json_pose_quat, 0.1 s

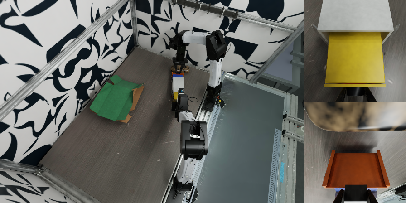R 287 -377 91, -14 32 -94, -92 -39 1, 29. L 194 -155 37, 28 -65 -70, -92 -39 0, 23. Camera 127 384 944, 22 -45 -87, -90 -44 0
{"right": {"position": [0.287, -0.377, 0.091], "rotation": [0.096, -0.819, 0.544, 0.152], "gripper": 0.029}, "left": {"position": [0.194, -0.155, 0.037], "rotation": [0.212, 0.770, -0.508, 0.321], "gripper": 0.023}}

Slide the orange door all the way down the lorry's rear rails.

{"right": {"position": [0.287, -0.376, 0.090], "rotation": [0.100, -0.818, 0.544, 0.156], "gripper": 0.015}, "left": {"position": [0.206, -0.180, 0.047], "rotation": [0.212, 0.769, -0.505, 0.331], "gripper": 0.010}}
